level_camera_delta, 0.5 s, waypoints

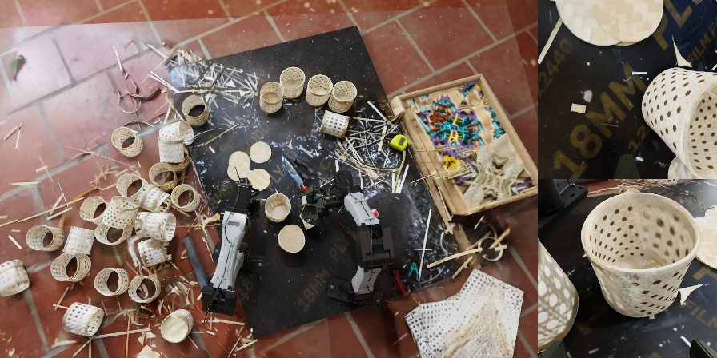R 130 1348 256, -88 47 -10, -10 2 99, 83. L -65 1300 244, 19 94 29, 98 -22 4, 0. Camera 1423, 0 96 26, 100 0 0

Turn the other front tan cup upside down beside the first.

R489505504499499500499 L509521496487508483500
